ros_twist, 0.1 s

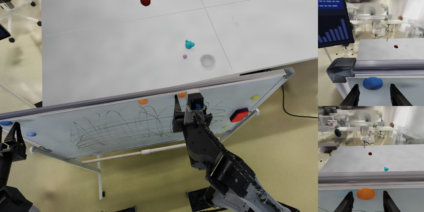R 299 -126 614, 99 -7 -15, -7 -100 0, 45. L 329 371 602, 98 -8 -17, -7 -100 2, 46. Camera 74 5 1142, 38 -9 -92, -23 -97 0

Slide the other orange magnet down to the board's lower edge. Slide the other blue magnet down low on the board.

right_twist: {linear: {x: 0.000, y: 0.000, z: 0.000}, angular: {x: 0.00, y: 0.00, z: 0.00}}
right_gripper: {position: 0.047}
left_twist: {linear: {x: 0.003, y: 0.001, z: -0.003}, angular: {x: 0.00, y: 0.00, z: 0.00}}
left_gripper: {position: 0.047}
